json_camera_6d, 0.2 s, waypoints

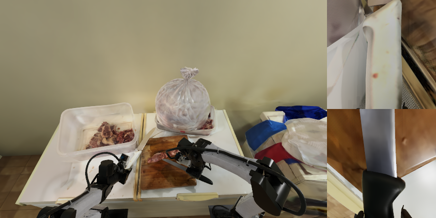R 162 330 772, 8 70 71, 54 -63 56, 31. L -206 340 863, 37 -3 93, 89 31 -34, 35. Camera 886, -3 -67 -74
{"right": {"position": [0.162, 0.330, 0.772], "rotation": [-0.841, -0.340, 0.421, 0.536, -0.633, 0.559], "gripper": 0.031}, "left": {"position": [-0.206, 0.340, 0.863], "rotation": [0.282, -0.949, -0.142, 0.886, 0.314, -0.341], "gripper": 0.035}}

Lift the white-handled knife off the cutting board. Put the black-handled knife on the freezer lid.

{"right": {"position": [0.184, 0.318, 0.777], "rotation": [-0.711, -0.488, 0.506, 0.701, -0.544, 0.461], "gripper": 0.000}, "left": {"position": [-0.206, 0.319, 0.829], "rotation": [0.289, -0.942, -0.171, 0.879, 0.332, -0.343], "gripper": 0.000}}
